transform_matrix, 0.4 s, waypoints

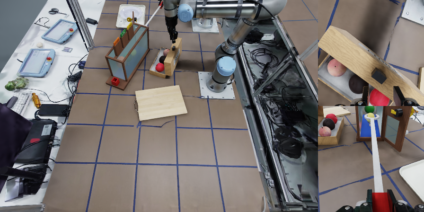R 435 -405 156, 34 78 -53, 92 -38 3, 25. L 351 187 260, -16 6 -98, -33 94 11, 37. Camera 457 1128 1017, -2 -49 -87, -100 -2 4
right matrix: 0.184 0.923 0.337 0.435 0.499 -0.383 0.777 -0.405 0.847 0.025 -0.531 0.156; gripper: 0.025
left matrix: -0.930 -0.330 -0.164 0.351 -0.343 0.937 0.060 0.187 0.134 0.112 -0.985 0.260; gripper: 0.037

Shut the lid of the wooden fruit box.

right matrix: 0.184 0.923 0.337 0.435 0.499 -0.383 0.777 -0.406 0.847 0.025 -0.531 0.156; gripper: 0.001
left matrix: -0.923 -0.346 -0.167 0.346 -0.357 0.933 0.039 0.189 0.142 0.096 -0.985 0.253; gripper: 0.038
